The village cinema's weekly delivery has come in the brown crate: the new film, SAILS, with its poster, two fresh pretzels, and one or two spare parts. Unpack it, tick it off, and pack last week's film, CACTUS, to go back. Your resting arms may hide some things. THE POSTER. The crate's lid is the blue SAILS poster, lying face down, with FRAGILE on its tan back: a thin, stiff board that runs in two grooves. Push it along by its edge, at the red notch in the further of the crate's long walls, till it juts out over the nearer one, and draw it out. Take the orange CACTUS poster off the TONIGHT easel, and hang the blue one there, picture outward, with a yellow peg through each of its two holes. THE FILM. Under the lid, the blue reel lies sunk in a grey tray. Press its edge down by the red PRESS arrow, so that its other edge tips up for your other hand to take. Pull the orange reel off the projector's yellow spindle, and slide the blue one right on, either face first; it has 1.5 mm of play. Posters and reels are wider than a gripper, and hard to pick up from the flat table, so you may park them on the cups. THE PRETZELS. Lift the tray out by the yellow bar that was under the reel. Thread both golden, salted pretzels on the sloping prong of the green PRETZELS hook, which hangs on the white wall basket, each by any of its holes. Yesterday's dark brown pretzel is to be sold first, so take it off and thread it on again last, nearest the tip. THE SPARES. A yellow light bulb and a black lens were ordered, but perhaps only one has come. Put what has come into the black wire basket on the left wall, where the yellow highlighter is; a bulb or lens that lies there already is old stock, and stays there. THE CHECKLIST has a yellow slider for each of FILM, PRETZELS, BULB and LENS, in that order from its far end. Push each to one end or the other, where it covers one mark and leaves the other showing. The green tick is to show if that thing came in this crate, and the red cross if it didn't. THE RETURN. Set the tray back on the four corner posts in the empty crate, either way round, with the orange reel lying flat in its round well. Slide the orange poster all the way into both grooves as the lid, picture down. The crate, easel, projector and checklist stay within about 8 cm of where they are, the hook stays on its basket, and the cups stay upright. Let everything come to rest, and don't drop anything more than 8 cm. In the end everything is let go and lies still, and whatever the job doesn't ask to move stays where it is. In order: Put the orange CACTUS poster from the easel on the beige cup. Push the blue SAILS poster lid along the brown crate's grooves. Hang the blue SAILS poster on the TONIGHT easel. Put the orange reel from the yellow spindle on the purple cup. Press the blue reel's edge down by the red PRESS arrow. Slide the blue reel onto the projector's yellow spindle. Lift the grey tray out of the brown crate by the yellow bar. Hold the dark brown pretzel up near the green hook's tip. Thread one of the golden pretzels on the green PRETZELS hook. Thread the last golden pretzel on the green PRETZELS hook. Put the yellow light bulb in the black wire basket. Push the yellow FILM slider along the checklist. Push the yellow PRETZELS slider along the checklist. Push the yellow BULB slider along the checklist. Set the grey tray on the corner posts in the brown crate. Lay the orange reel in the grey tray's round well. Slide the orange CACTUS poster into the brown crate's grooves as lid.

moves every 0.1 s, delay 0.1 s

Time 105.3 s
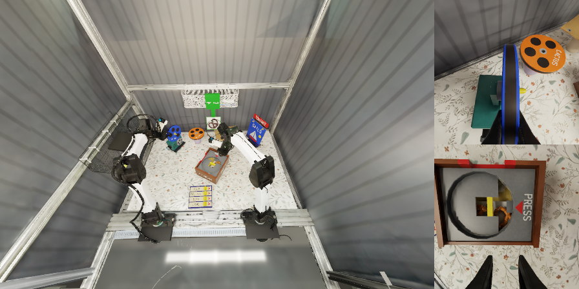C551 R503678375475596511546502589029 L405673420545561565585492449014

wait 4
L501501500500500499521
L501501500500500499521
R486506499503501500500 L501498494497500499517
R473512497507501501500 L502500484491500498500
R469513498508501502500 L502502480489501498500
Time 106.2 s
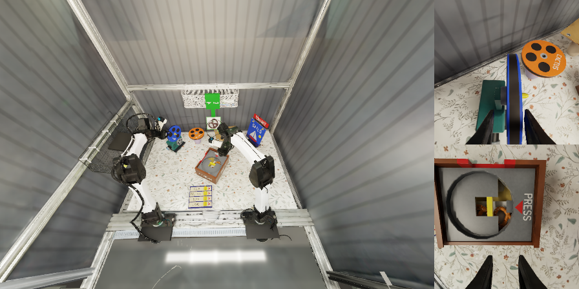C551 R502681374476596511546501589029 L404669421545558567585494448033

R463516501510502502500 L501499479489500498500
R463516508511504503500 L499496479489500498500
R471513510510504503500 L500497480490500498500
R479515511506504501500 L494490489493495500500
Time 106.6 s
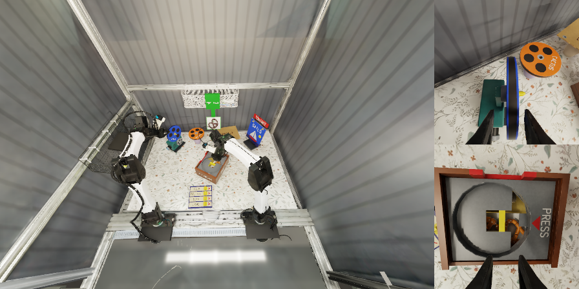C551 R492686370476596516545497589029 L403665420546559567585493448033

R487519512503504500500 L489487495495490501500
R492520511501503499500 L489490497495489501500
R495530509498502497500 L504494491495484500500
R496537507495502495500 L519499483495480499500
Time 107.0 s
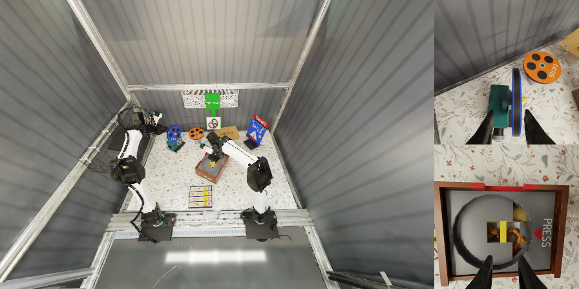C551 R489688372475595520546494588029 L400657421541557571588495453033

R496536506495502495500 L523498481496481499500
R497529505496502496500 L532490480499479500500
R497518505 L529488481501475501500
R496513505 L519498482498476500500
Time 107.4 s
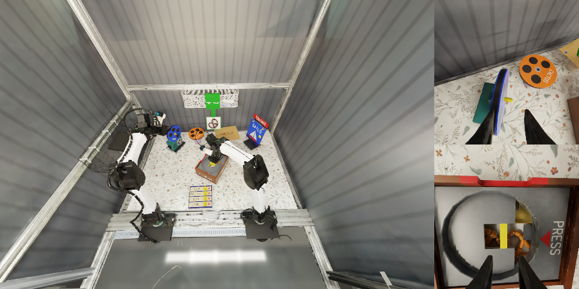C551 R489694372479596516547496588029 L410655417532557575593494464033

R496512505 L520500482498477500500
R496512505 L519502482497477501500
R496512505 L518506480496478501500
R496511504 L524503478497480501500
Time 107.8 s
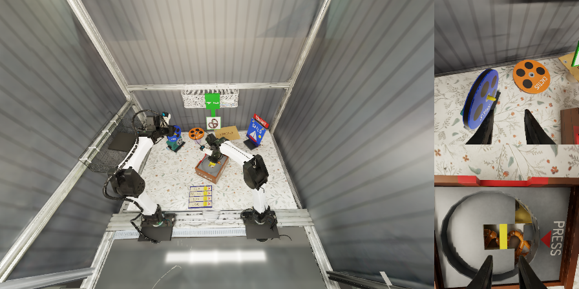C551 R489696372479597515547496588029 L423653412519557580598495480033

R497506503 L524502478498481502500
R497501502 L522502478498481502500
R498498501 L521501478498479502500
R499498501 L516502478498476502500
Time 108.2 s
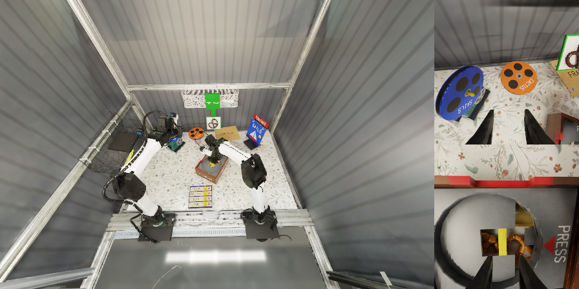C551 R488698373480597515548496588029 L436651408512555582599494489033

R499498500 L511501478498476503500
L500501483498479503500
L495503485497481504500
L495509486496482504500
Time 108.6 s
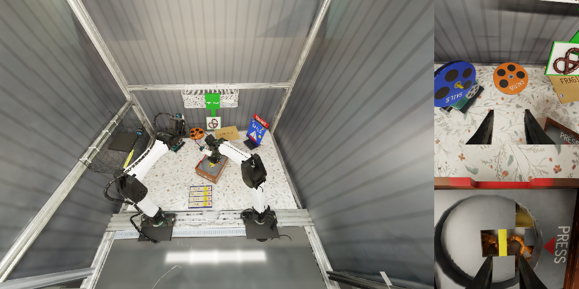C551 R488698373480597515548496588029 L444647404502553585600493502033

L497512487495483505500
L501516487494486506500
L499518488493487506500
L495518488493487506500
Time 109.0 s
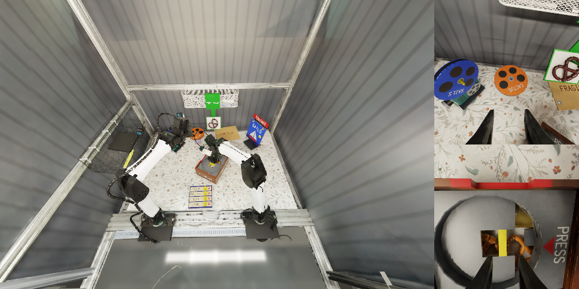C551 R488697373480597516548496588029 L447645403495552585599492511033

L495516488494488506500
L496516487494488507500
L496516488494489507500
L494517489494491507500
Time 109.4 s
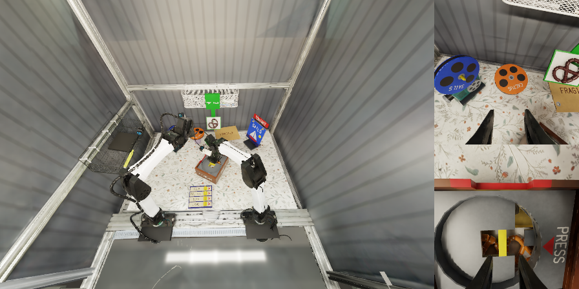C551 R488697373480597516548496588029 L449644402490553585598491517033

L491518490494492507500
L489517491494493507500
L490517491495494508500
L491517491495494508500
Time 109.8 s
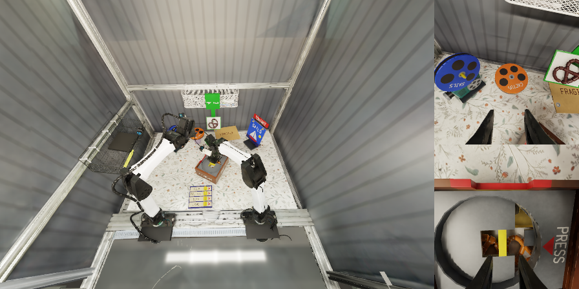C551 R488697373480597516548496588029 L449645401489553584598491519033

L491516492495494508500
L492516492495495507500
L493515494495496506500
L494512496496498504500
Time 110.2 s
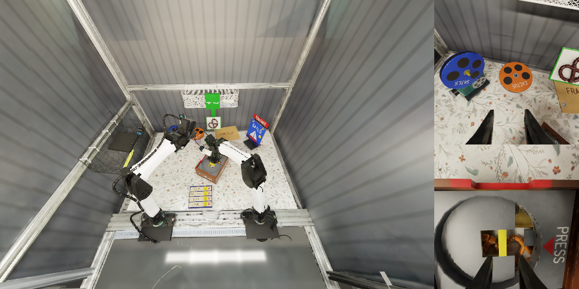C551 R488697373480597516548496588029 L447647400483554582597496523033

L496508497497499502500
L499505499
hold
hold
